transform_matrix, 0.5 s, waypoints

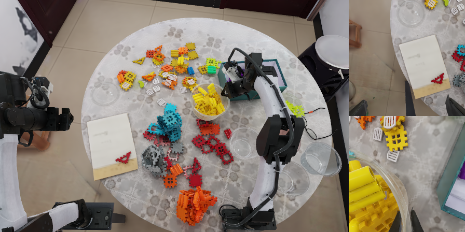R 501 -244 118, 25 41 -87, 42 -86 -29, 9. L 272 346 314, 45 -2 -89, -1 -100 2, 92. Camera -17 -10 927, 44 -2 -90, 1 -100 2
right matrix: 0.871 0.420 0.254 0.501 0.294 -0.861 0.415 -0.244 0.393 -0.287 -0.874 0.118; gripper: 0.009
left matrix: 0.892 -0.007 0.452 0.272 0.002 -1.000 -0.020 0.346 0.452 0.019 -0.892 0.314; gripper: 0.092

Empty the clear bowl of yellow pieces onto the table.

right matrix: 0.766 0.501 0.403 0.495 0.414 -0.864 0.287 -0.237 0.492 -0.053 -0.869 0.149; gripper: 0.000
left matrix: 0.891 -0.008 0.454 0.272 0.001 -1.000 -0.020 0.346 0.454 0.019 -0.891 0.314
